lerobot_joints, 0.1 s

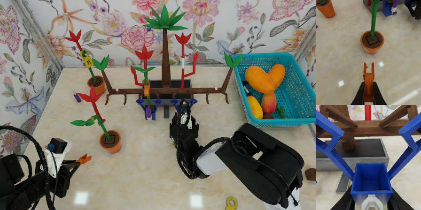R joints 44 125 52 54 42 14, 428 -45 53, 97 1 -24, 0 -100 -1, 40. L joints 25 32 29 -49 36 38, 197 287 137, 70 -32 -64, -43 -91 -1, 13. Camera -2 -1 710, 59 7 -80, 4 -100 -5
{"right_j1.pos": 44.4, "right_j2.pos": 125.1, "right_j3.pos": 51.9, "right_j4.pos": 54.2, "right_j5.pos": 42.4, "right_j6.pos": 13.7, "right_grip.pos": 43, "left_j1.pos": 25.0, "left_j2.pos": 32.4, "left_j3.pos": 28.7, "left_j4.pos": -49.3, "left_j5.pos": 35.9, "left_j6.pos": 37.8, "left_grip.pos": 14}

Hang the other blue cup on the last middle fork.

{"right_j1.pos": 44.5, "right_j2.pos": 126.8, "right_j3.pos": 53.2, "right_j4.pos": 53.9, "right_j5.pos": 42.0, "right_j6.pos": 13.2, "right_grip.pos": 36, "left_j1.pos": 25.0, "left_j2.pos": 32.4, "left_j3.pos": 28.7, "left_j4.pos": -49.3, "left_j5.pos": 35.9, "left_j6.pos": 37.8, "left_grip.pos": 0}
